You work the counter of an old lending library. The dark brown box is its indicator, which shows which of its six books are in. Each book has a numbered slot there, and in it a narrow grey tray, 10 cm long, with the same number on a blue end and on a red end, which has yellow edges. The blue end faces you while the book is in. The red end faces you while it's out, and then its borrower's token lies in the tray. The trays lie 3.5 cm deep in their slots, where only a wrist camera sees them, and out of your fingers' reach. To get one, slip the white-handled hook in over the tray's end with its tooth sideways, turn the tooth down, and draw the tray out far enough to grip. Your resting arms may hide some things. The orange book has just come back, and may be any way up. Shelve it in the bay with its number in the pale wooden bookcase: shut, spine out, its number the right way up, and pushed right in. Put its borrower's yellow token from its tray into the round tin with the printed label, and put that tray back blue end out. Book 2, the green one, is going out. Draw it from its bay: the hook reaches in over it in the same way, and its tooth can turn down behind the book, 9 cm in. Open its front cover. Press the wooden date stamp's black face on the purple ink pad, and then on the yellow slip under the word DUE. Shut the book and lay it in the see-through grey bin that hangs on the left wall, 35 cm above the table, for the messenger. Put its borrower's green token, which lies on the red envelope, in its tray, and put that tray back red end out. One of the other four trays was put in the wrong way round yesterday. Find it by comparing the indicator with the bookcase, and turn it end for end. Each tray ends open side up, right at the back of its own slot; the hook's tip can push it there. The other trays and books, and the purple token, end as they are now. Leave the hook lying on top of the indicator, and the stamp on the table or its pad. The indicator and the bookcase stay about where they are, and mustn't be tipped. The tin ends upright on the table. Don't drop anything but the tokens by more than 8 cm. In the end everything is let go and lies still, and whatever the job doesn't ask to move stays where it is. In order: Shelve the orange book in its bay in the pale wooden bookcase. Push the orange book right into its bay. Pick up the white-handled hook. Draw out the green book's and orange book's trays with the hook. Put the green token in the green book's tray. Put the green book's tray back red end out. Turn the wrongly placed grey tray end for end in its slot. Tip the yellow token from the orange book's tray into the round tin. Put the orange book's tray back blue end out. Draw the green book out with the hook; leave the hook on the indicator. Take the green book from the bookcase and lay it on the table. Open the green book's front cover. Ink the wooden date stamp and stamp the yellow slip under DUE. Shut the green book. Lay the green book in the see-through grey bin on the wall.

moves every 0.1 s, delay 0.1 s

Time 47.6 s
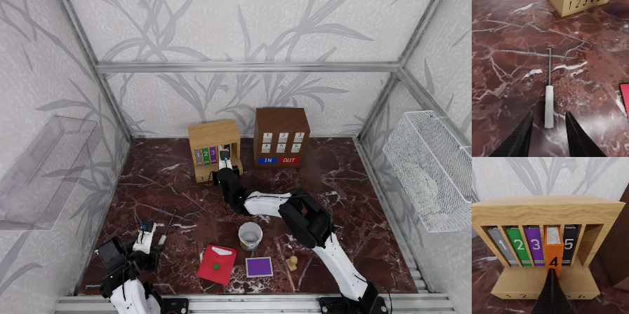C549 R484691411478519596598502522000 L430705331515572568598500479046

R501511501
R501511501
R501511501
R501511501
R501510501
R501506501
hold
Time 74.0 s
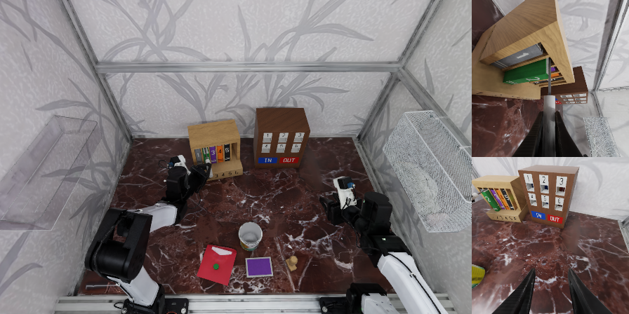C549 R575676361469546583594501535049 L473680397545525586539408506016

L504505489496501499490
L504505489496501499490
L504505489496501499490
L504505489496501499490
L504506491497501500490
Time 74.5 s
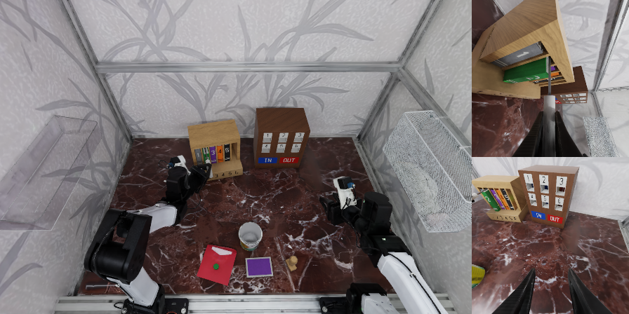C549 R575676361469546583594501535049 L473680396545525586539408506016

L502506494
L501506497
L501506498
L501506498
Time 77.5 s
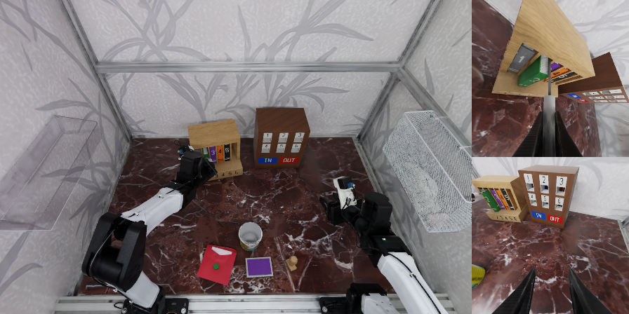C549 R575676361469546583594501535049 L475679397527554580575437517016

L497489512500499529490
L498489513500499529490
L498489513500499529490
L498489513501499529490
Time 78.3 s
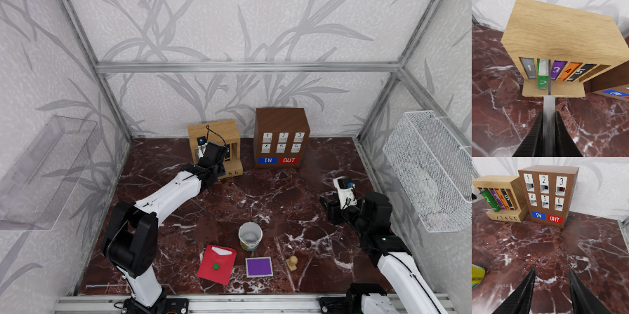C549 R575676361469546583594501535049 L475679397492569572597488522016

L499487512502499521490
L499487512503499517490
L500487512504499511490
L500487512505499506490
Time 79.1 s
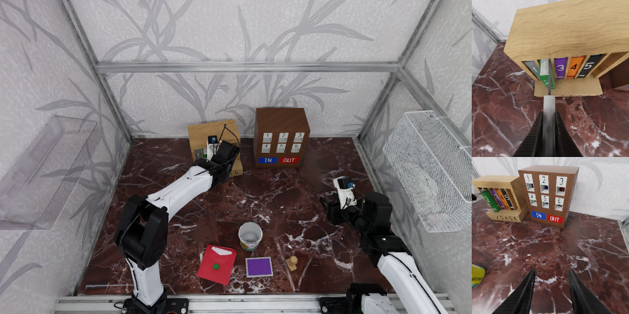C549 R575676361469546583594501535049 L475680396476568569597513521016

L510483472506499495490
L511480468506499493490
L511475466506499490490
L510470467506499489490
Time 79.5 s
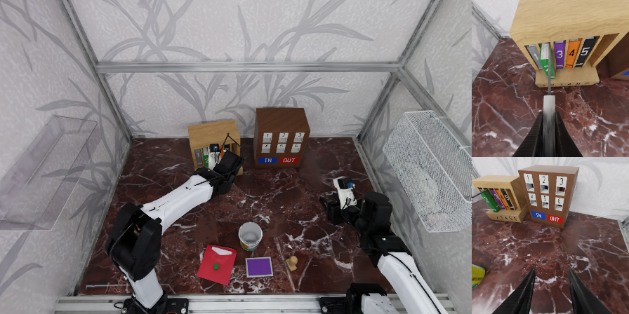C549 R575676361469546583594501535049 L477679384477569569597513519016

L508471480507498489490
L506470483507497489490
L505473481506496490490
L504477483505497491490
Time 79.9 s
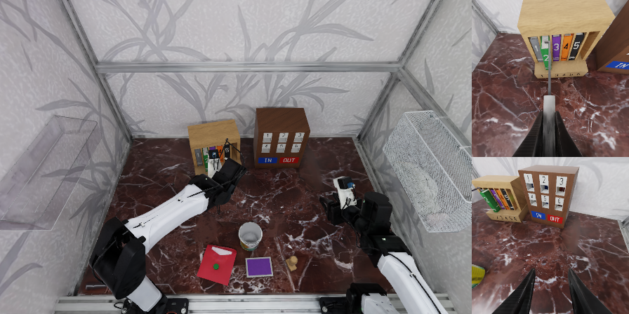C549 R575676361469546583594501535049 L479674374483570570598505519016

L504478489506497492490
L508486499506497493490
L515494505505498495490
L527503509505500496490
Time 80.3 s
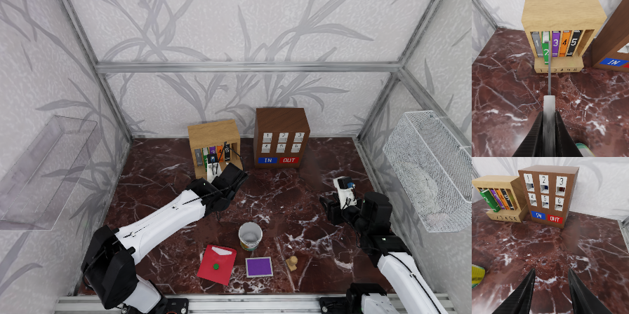C549 R575676361469546583594501535049 L481672369486570570598501519016

L535511512504501497490
L539513515505501497490
L542510517506501496490
L545504520508500494490
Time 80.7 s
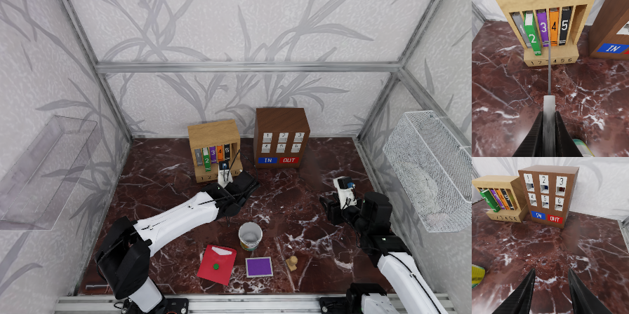C549 R575676361469546583594501535049 L489681368486573566599505515016

L547502522509500493490
L537497521509499493490
L536499520509499494490
L539500520509499494490
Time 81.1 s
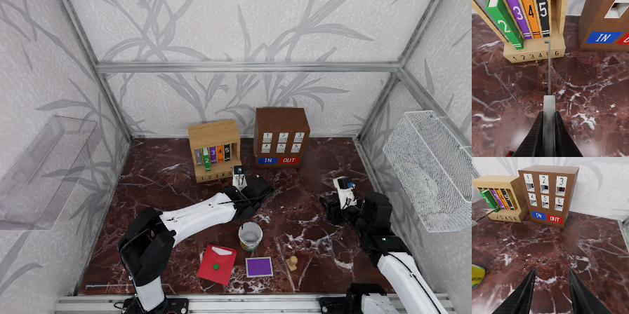C549 R575676361469546583594501535049 L501688369489574566599505511016

L546504520508500494490
L538501519508500495490
L536502519508499495490
L538502519508499494490
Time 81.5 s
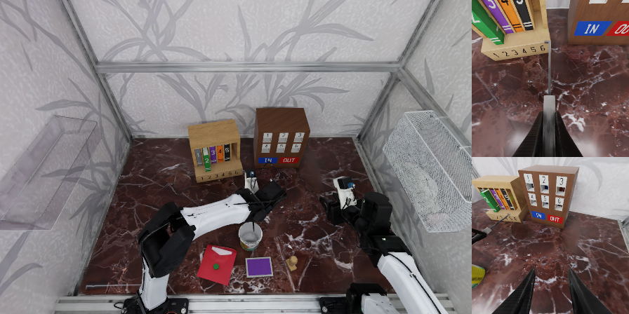C549 R575676361469546583594501535049 L511695370492575566600505507016

L545506520508500494490
L538503518507500495490
L537505517507500495490
L539505518507500495490
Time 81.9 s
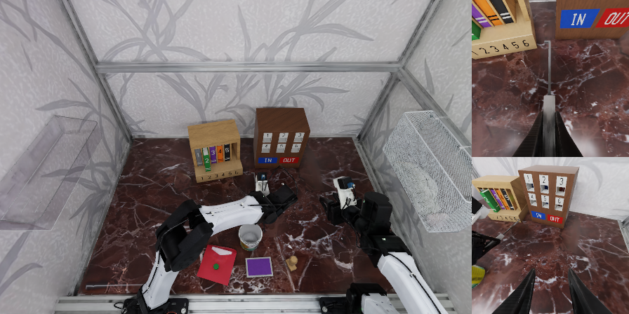C549 R575676361469546583594501535049 L521701371494575565600505504016

L546508518506501495490
L539506516506500495490
L534508515506500495490
L530508515505500495490
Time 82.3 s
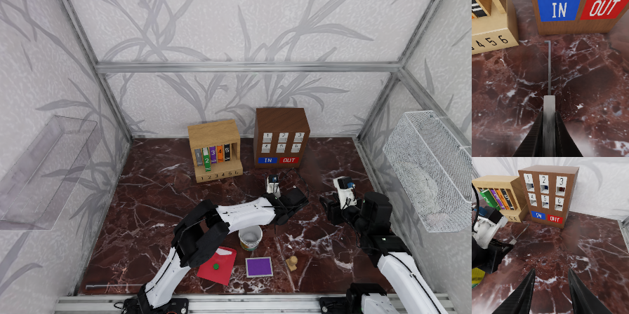C549 R575676361469546583594501535049 L531706372496575566600504501016

L531509516506500495490
L528506514505500495490
L522506512505499495490
L518504513506499495490
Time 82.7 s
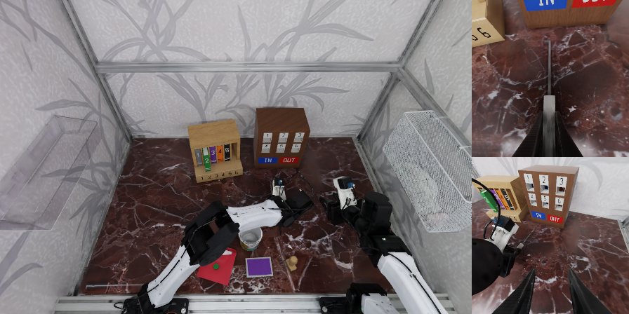C549 R575676361469546583594501535049 L536712373497576565600505500016

L515504513506498494490
L514504513506498494490
L514502513506498495490
L513503512505499495490
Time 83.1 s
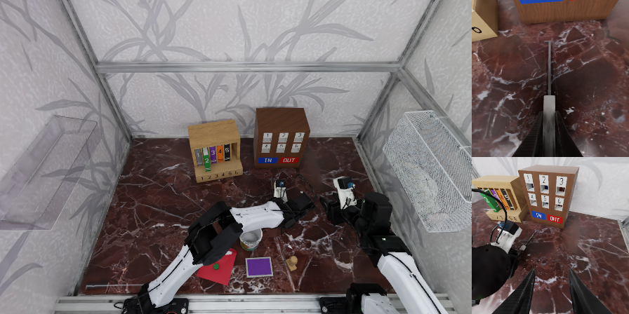C549 R575676361469546583594501535049 L537714373497575566600504500016

L512504512505499495490
L511505512505499495490
L510505511505499496490
L508505510504499497490
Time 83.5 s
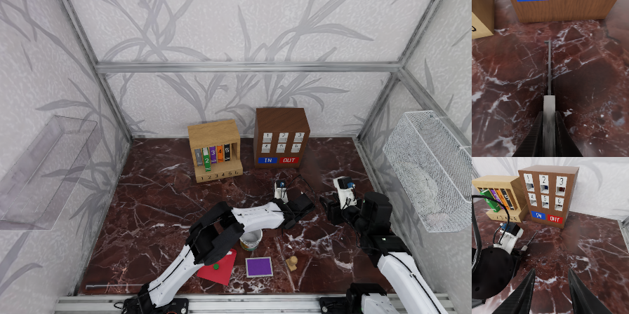C549 R575676361469546583594501535049 L538715374499575567600502500016

L507505509504499497490
L506504509504499498490
L506504509504499498490
L505504508503499498490
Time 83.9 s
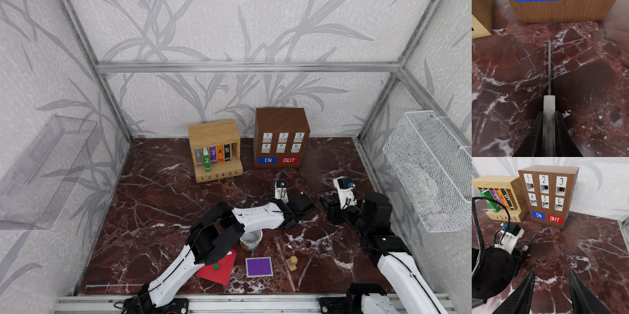C549 R575676361469546583594501535049 L539715374499574567600502500016

L505504508503499498490
L505504508503499498490
L505504508503499498490
L505504508503499498490
L504504508503499499490
L503502506
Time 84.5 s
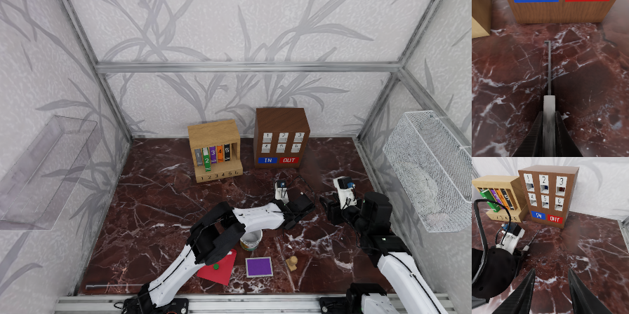C549 R575676361469546583594501535049 L540716375500573568600500500016

L502501504
L502501502
L501501502
L501500502
L501501502
L501501503
L501501503
L501501503
L501501502
L501501502
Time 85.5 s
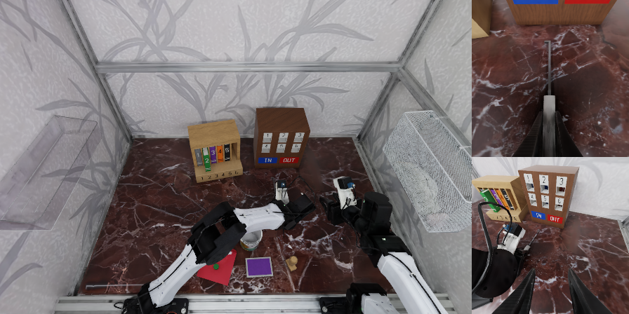C549 R575676361469546583594501535049 L540716375500572569600500501016

hold
hold
R503500492500500500495 L501501501500500500530
R506500484500500500495 L501500501500500500530
R510501470 L500496499500500500524
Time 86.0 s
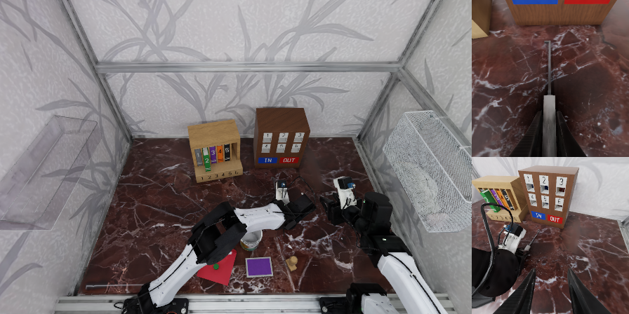C549 R576674360469544584594500534045 L540717376500572569600500501044

R512507459 L500491497
R510514454495498500500 L499488496
R508520452492497500500 L499479494
R506523451490495501500 L499470491
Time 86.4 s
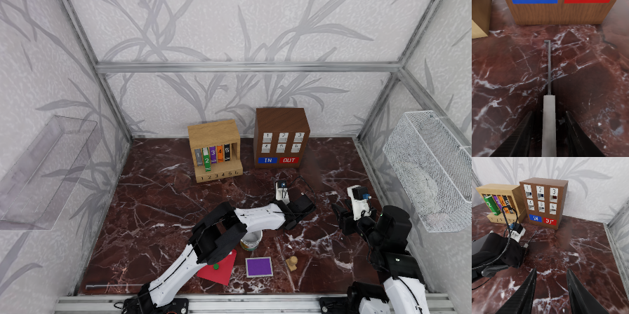C549 R582670350473539588595497531045 L540717375499572569600501501044

R505525453489494502500 L500464489
R502528465485494503500 L501459489
R496527476484492503500 L501453491502499497500
R489527498482493502500 L497452499502499495500
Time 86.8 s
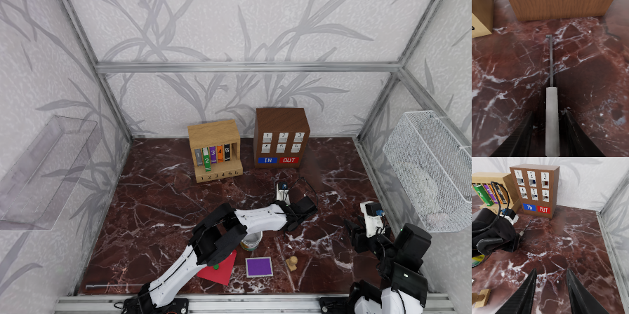C549 R589676339476549584596499528045 L539715372496575567600506500044

R491529515481497501500 L493454507502499494500
R494525521484500499500 L491459509501499494500
R500522529488508496500 L481462514499500495500
R502517534493513493500 L470464520498501496500
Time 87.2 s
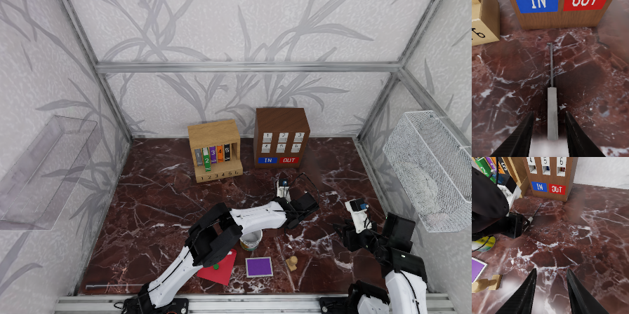C549 R584687343469565570594507534045 L538709373498575566600503500045

R497516539494514492500 L464463523497501497500
R493516538497516493500 L463459523497502496500
R491514537500518493500 L465458521497504495500
R487510537504518493500 L464461516497505495500
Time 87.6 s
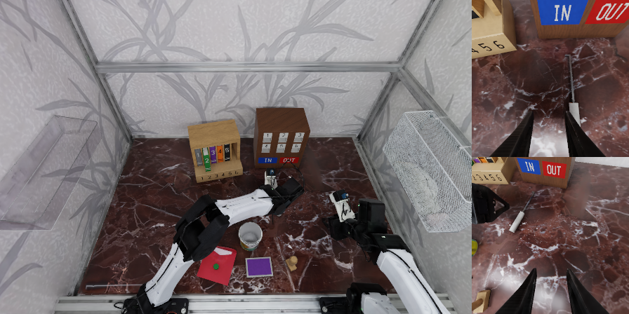C549 R577696352478574563595503530045 L526704380497579562600502502045

R494502530506516495500 L475466511498505495500
R491502526508516497500 L475467510499505495500
R484501524510516498500 L473467509499506495500
R474505523510515498500 L465465510498506495500
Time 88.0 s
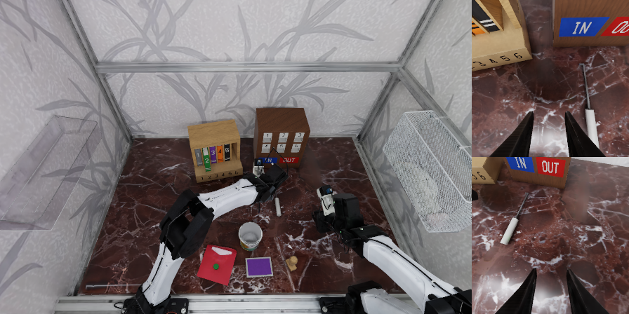C549 R570699359487573568598498521045 L516701384500582557600501499045

R482505517508513499500 L472464510500505494500
R484502514510514500500 L472463509501505494500
R479499512513514501500 L470466504501506494500
R469503508514513501500 L465466503500507494500
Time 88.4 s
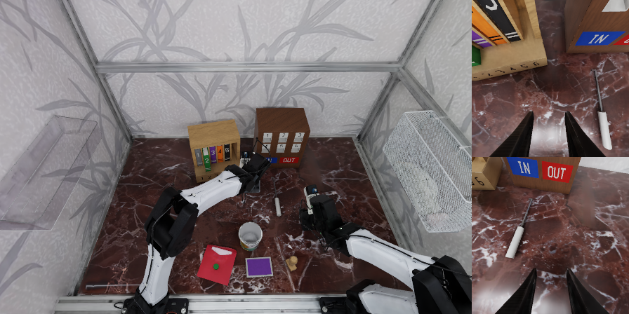C549 R562702362492570571599495516045 L506696388503584554600498498045

R478503506511512501500 L472467504502505494500
R484499506512513503500 L471465504503506494500
R484497506514513504500 L470467500503507494500
R477499504515512505500 L465466498503508494500
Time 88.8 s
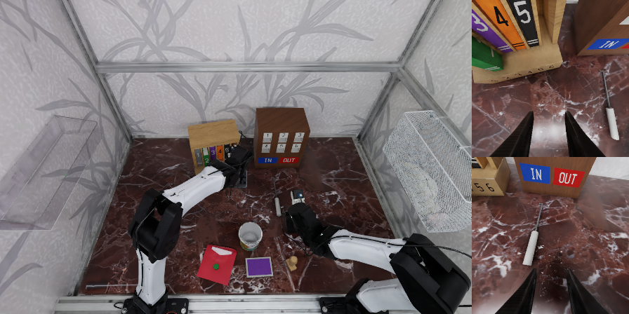C549 R551705362496563577599494510045 L496692389507585552600495495045

R482499503512509504500 L472467501504506494500
R490495509510509505500 L473465499506506494500
R493492515509509505500 L472467495506508494500
R491495517509508505500 L465467493506508493500
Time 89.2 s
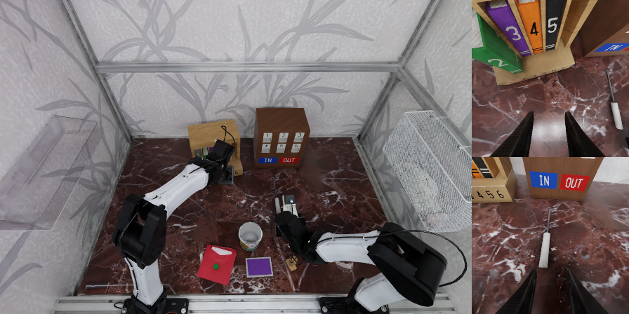C549 R543707363497556583600497506045 L484688388512586550599492491045

R493497513507506503500 L472467497506507494500
R497497510505504502500 L474466496508507494500
R498495510504504502500 L474468491508509494500
R498496511504503502500 L468468486509510494500
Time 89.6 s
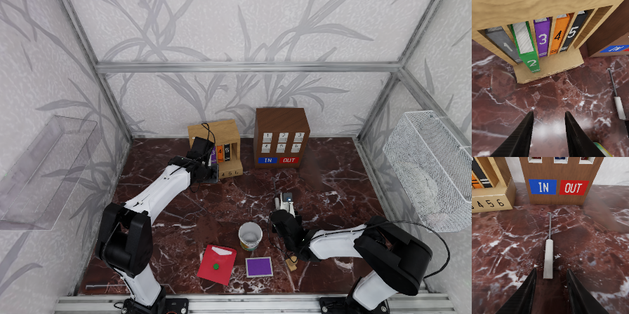C549 R541707366497553585600500503045 L473683387517585551598488487045

R500498508503503501500 L474468491509507494500
R502499505502503500500 L476467489511508495500
R503499503501503499500 L477469486512510495500
R503499503501503499500 L472470480512511495500
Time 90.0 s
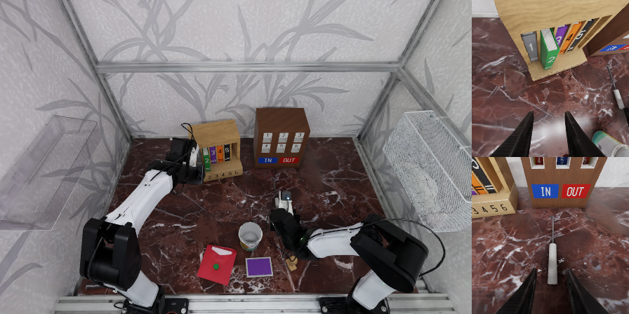C549 R540706367497551586600501503045 L462679384522582553597485483045

R504500503501503499500 L477469487512508496500
R504501502501503499500 L481468485514509496500
R505501502501503499500 L481471480515510497500
R505501502501503498500 L475472474516511497500
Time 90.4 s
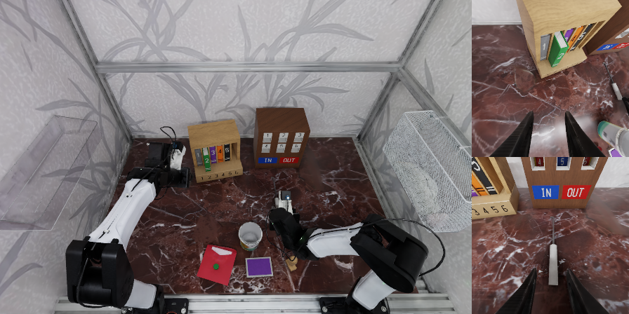C549 R539706367496551586600502503045 L452675379527578557596483478045

R505501502501503498500 L480471482515509498500
R505501502500503498500 L485469481518510499500
R505501502500503498500 L486473476519511500500
R505501502501503498500 L483475470519511500500
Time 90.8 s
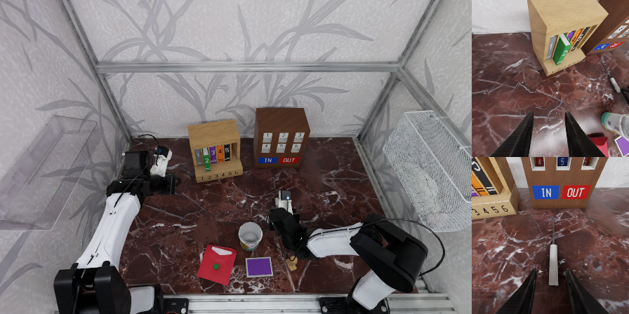C549 R539706367496551586600502503045 L444671373530572562595484473045

R505501501500503498500 L487473479518509501500
R506502501500503498500 L495474482518510502500
R506502501500503498500 L498480482516510502500
R506502501500503498500 L496482481516509502500
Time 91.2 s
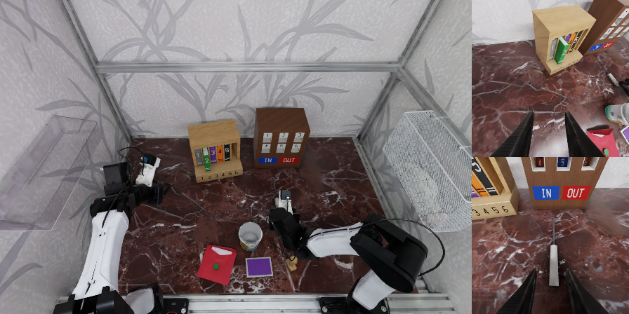C549 R539706367496551586600502503045 L437668366533565569594488467045

R506502501500503498500 L497479484516508503500
R506502501500503498500 L500480486515508503500
R505502501500503498500 L502482488513507502500
R504502501 L503485492511506501500
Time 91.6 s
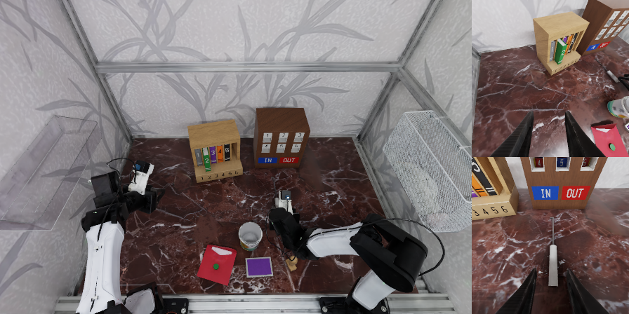C549 R540706367497551586600501502045 L435666362533560573593492464045

R503501500 L504486492510505502500
R502500500 L503486492510505502500
L501485490511505502500
L500484489512504502500
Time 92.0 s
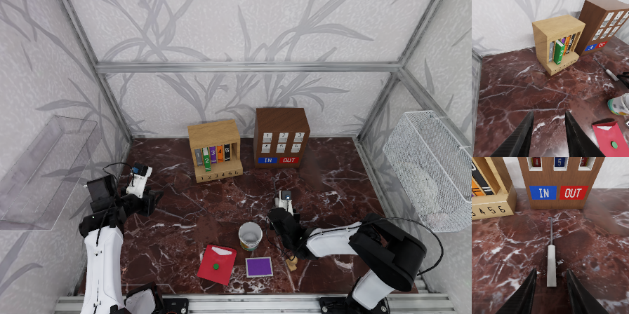C549 R540706368499551586600501501045 L433665360534557575592494462045

L503486491510504502500
L506487494509505502500
L506487496508504502500
L505488497507504501500
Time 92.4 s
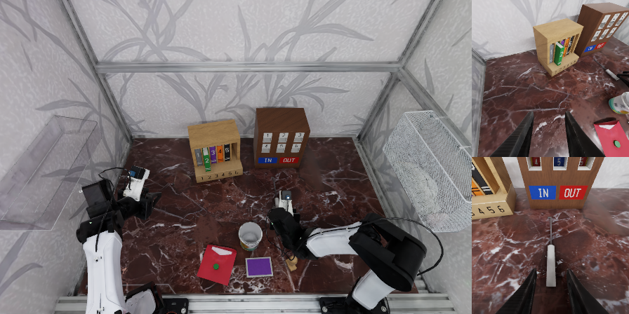C549 R540706368499551586600500501045 L433664358535555576592496461045

L505489497507503501500
L505489497507503501500
L504489497507503501500
L504488497507503501500
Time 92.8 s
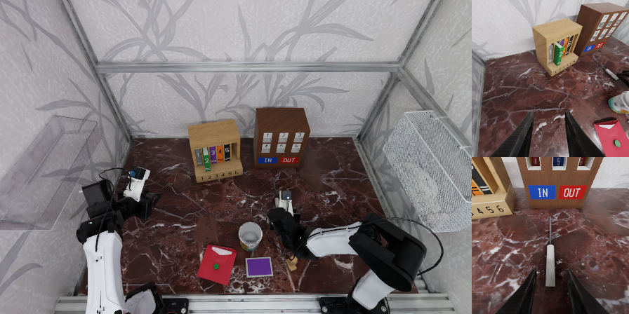C549 R541706368500551586600500500045 L433665358535555576592496460045

L504488497507503501500
L504488497507502501500
L504488497507502501500
L504488497506502501500
L504488498507502501500
L504488498507502501500
L504488498507502501500
L504488498507502501500
L504488498507502501500
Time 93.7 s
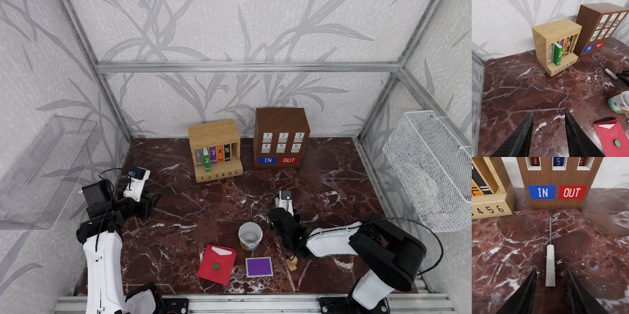C549 R541706368500551586600500500045 L433664358535554576592497460045

L504489498506502501500
L502492499504502500500
L501497500
hold
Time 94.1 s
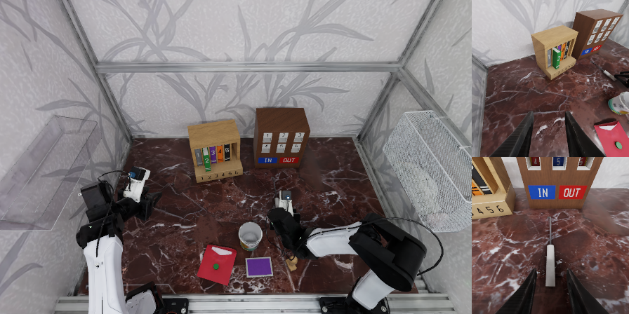C549 R541706368500551586600500500045 L434662358536551578591499458045

hold
hold
R500502502
R500505505
R499511510
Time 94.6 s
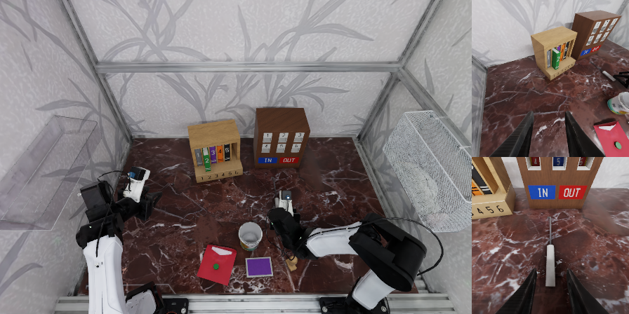C549 R541706368500551586600500500045 L434661358537550578591499458045

R499515514
R497512512
R495509511501497502500
R493506510502497502500
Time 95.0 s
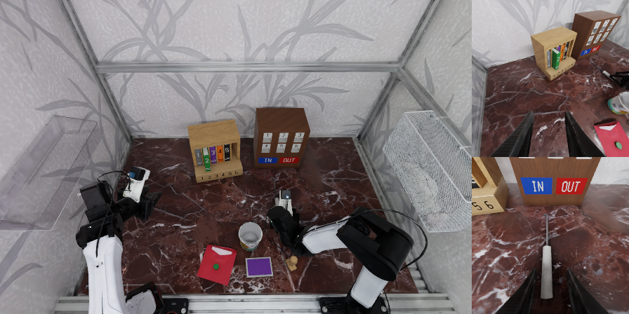C549 R542711371502552586600499498045 L434661358537550578591499458045

R494507511501497502500
R495508509501497501500
R495505507501497501500
R495505506501497501500
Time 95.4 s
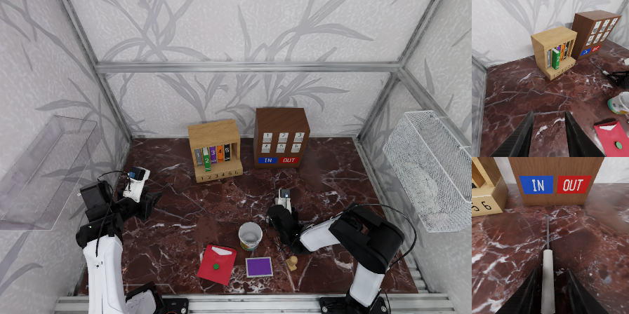C549 R541713373502551586600500498045 L434662358537550578591499458045

R495506507500497501500
R495507508500497501500
R496506506500497500500
R496504503500497500500
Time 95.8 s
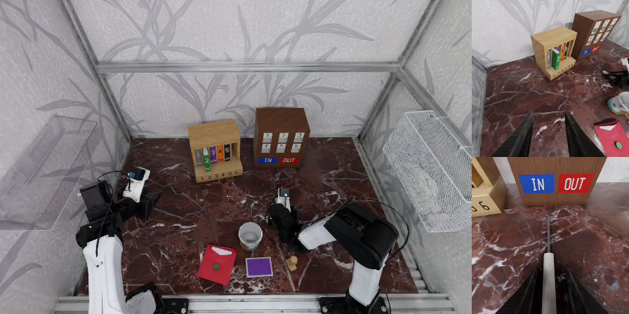C549 R541715376501551586600500498045 L434662358537550578591499458045

R496503501500497500500
R497502501
R497503501
R497503501
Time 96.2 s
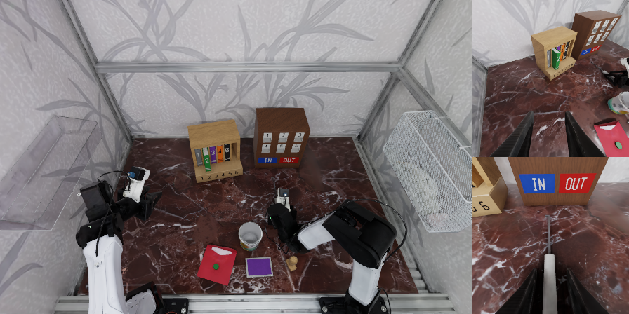C549 R541715376501550586600501499045 L434662358537550578591499458045

R497503500
R497503500
R498504500
R498503500
R498503500
R498504500
R498504500
R498504500
R498504500
R498504500
R498503500
R499502499
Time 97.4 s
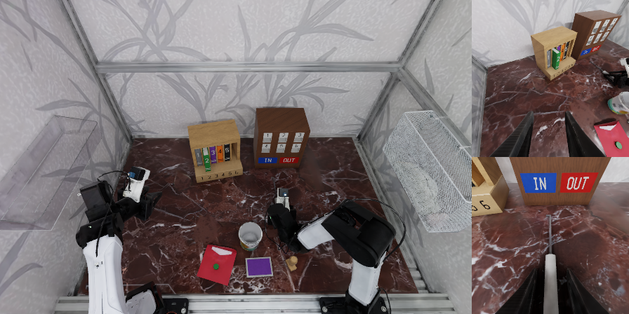C549 R540715376500551586600501500045 L434662358537550578591499458045

hold
hold
hold
hold
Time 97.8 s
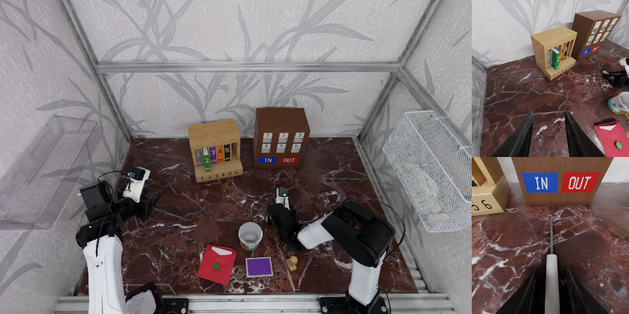C549 R540715376499550586600501501045 L434662358537550578591499458045

R501501499500500500460
R501501499500500500460
R501502499499500500475
R501502499499500500485
